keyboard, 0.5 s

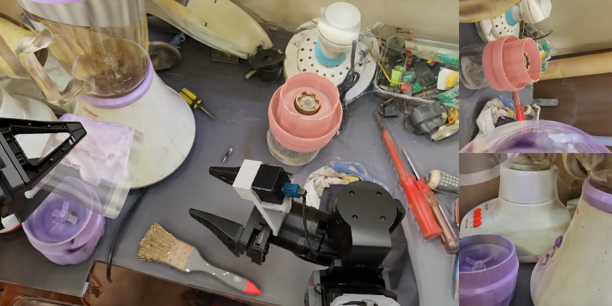R -25 504 199, -92 4 39, 39 0 92, 57. L -163 391 201, 72 32 62, 43 -90 -3, 80. Camera 666, 0 89 45, 100 0 0

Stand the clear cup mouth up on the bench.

R> d11 r53 w14 i1 q2 j4 x21 L> d13 f1 w13 k3 q2 l9 x5
